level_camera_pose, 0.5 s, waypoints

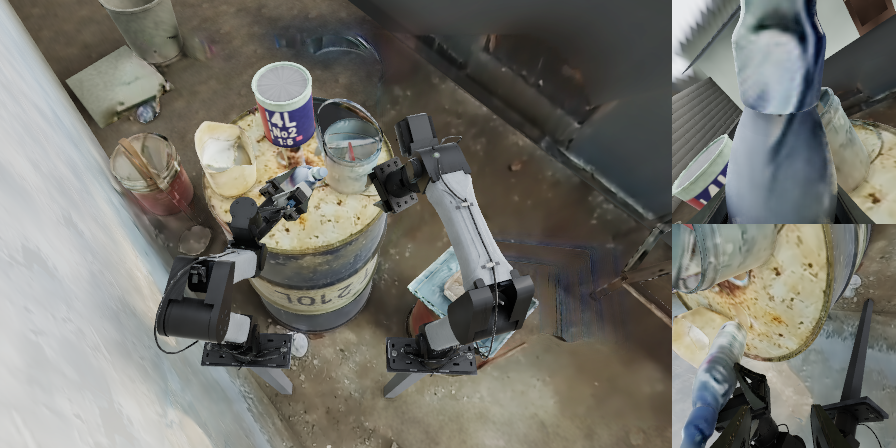R 81 740 472, -45 85 28, 44 48 -76, 41. L -84 788 541, 62 -2 78, 63 60 -49, 61. Camera 1861, 0 88 47, 100 0 0
R520685368455585528544548424041 L479697385562498578563560451061

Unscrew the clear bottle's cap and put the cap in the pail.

R504669369455581538523552418040 L479697385563498578563560451022
